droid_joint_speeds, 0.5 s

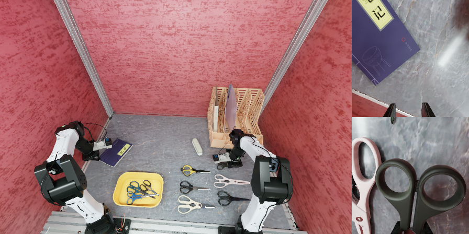R joints -1 107 75 -61 -3 -95, 324 -301 49, -5 5 -100, 100 7 -5, 18. L joints 30 99 84 -75 10 89, 285 435 129, 7 -15 -99, -86 -51 1, 29. Camera -86 -17 862, 69 5 -72, 7 -100 0

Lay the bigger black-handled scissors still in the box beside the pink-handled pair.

[-0.01, 0.08, -0.09, 0.17, 0.00, 0.00, 1.00, 0.00, 0.00, 0.00, 0.00, 0.00, 0.00, 0.68]
